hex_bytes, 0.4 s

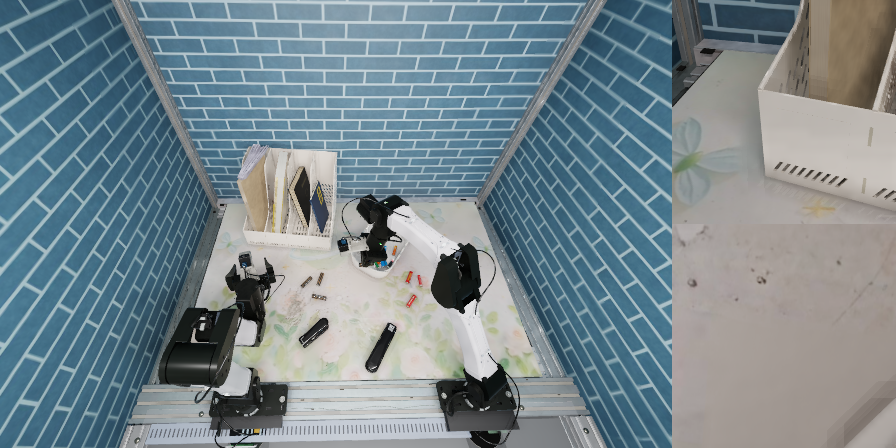R 104 783 480, -24 96 -15, -14 11 98, 13. L -265 769 462, -29 18 94, 96 3 28, 91. Camera 895, 1 77 64, 100 -1 0

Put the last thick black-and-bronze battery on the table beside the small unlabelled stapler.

9DC6FC9037F47D86C6FFF800800800800800800000
